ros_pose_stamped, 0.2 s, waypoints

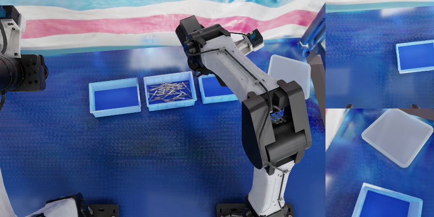R 390 -200 123, 26 -67 -70, -92 -39 2, 51. L 281 275 311, 47 1 -88, 0 -100 -1, 51. Camera 1 1 851, 35 1 -94, 0 -100 -1
right_pose: {position: {x: 0.3896, y: -0.1997, z: 0.1230}, orientation: {x: 0.770, y: -0.505, z: 0.318, w: 0.225}}
right_gripper: {position: 0.0513}
left_pose: {position: {x: 0.2810, y: 0.2755, z: 0.3110}, orientation: {x: -0.970, y: 0.000, z: -0.242, w: 0.004}}
left_gripper: {position: 0.0515}

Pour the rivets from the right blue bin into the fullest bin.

right_pose: {position: {x: 0.3929, y: -0.2056, z: 0.1458}, orientation: {x: 0.797, y: -0.456, z: 0.340, w: 0.203}}
right_gripper: {position: 0.0523}
left_pose: {position: {x: 0.2809, y: 0.2754, z: 0.3108}, orientation: {x: -0.970, y: 0.000, z: -0.242, w: 0.004}}
left_gripper: {position: 0.0522}
